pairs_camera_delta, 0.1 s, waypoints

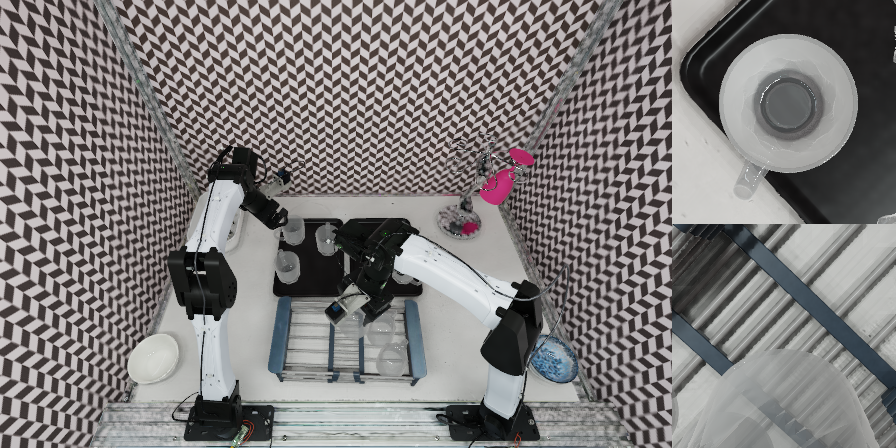R 47 202 743, -25 75 61, -67 -59 45, 66. L -181 -30 931, 29 31 90, 74 53 -42, 91. Camera 887, 0 -63 -78

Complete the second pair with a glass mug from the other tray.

R: position x=+0 y=+3 z=+13 rotation rx=-0.3 ry=+0.2 rz=-0.2 grip=-41 | L: position x=+4 y=+3 z=+22 rotation rx=-0.2 ry=-0.1 rz=-0.2 grip=+1
